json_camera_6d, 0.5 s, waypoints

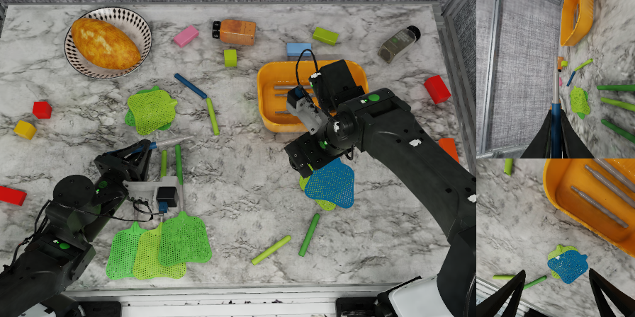R 147 -14 801, -17 21 96, 83 -50 25, 91. L -172 -20 756, 44 -72 53, 5 62 78, 12. Camera 850, 2 -36 -93
{"right": {"position": [0.147, -0.014, 0.801], "rotation": [-0.534, -0.841, 0.086, 0.828, -0.500, 0.253], "gripper": 0.091}, "left": {"position": [-0.172, -0.020, 0.756], "rotation": [0.894, 0.320, -0.314, 0.055, 0.618, 0.784], "gripper": 0.012}}

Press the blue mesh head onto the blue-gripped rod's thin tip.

{"right": {"position": [0.219, -0.011, 0.851], "rotation": [0.248, -0.962, 0.114, 0.967, 0.240, -0.081], "gripper": 0.092}, "left": {"position": [-0.168, -0.010, 0.760], "rotation": [0.877, 0.349, -0.331, 0.040, 0.633, 0.774], "gripper": 0.000}}
